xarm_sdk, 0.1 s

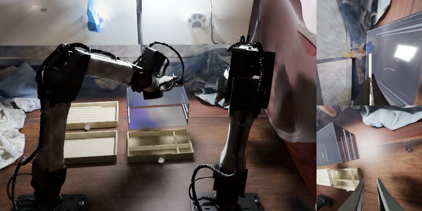R 334 -280 139, 35 28 -90, -10 -94 -33, 28. L 421 -56 149, 76 -22 -61, -64 -10 -76, 3. Camera -555 -53 761, 81 -1 -58, -1 -100 0
right.set_servo_cartesian([334.4, -280.0, 139.2, -159.8, -17.4, -12.4])
right.set_gripper_position(250)
left.set_servo_cartesian([421.4, -56.1, 148.7, -129.0, -12.6, -96.0])
left.set_gripper_position(25)

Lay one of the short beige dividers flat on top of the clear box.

right.set_servo_cartesian([334.4, -280.0, 139.1, -159.8, -17.4, -12.3])
right.set_gripper_position(260)
left.set_servo_cartesian([441.9, -70.5, 138.1, -126.3, -12.2, -104.2])
left.set_gripper_position(0)
